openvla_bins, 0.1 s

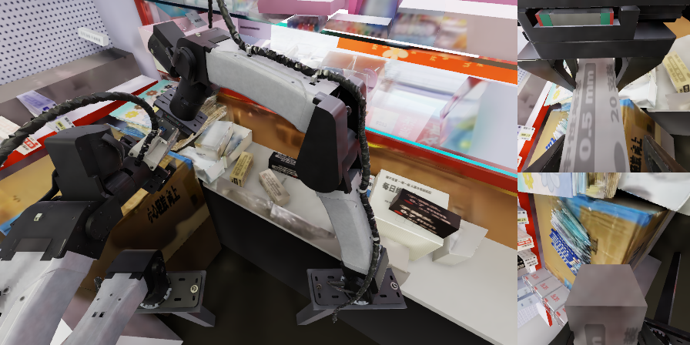R -215 -98 507, -58 42 69, 77 56 31, 41. L -229 -44 468, 1 -45 89, 76 59 28, 68. Camera 624, 1 -65 -76

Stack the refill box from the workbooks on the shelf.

128 128 128 128 128 128 69 128 128 128 128 128 128 190
